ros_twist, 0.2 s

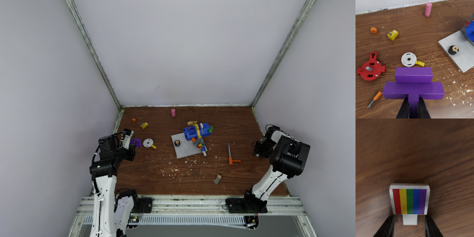R 290 -469 13, 0 0 -100, -49 -87 0, 40. L 236 299 240, 72 -20 -67, -27 -96 1, 12. Camera -130 49 910, 64 2 -77, 0 -100 -2

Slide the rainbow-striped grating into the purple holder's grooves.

right_twist: {linear: {x: 0.004, y: -0.007, z: 0.001}, angular: {x: -0.02, y: 0.00, z: -0.01}}
right_gripper: {position: 0.036}
left_twist: {linear: {x: 0.000, y: 0.000, z: 0.000}, angular: {x: 0.00, y: 0.00, z: 0.00}}
left_gripper: {position: 0.000}
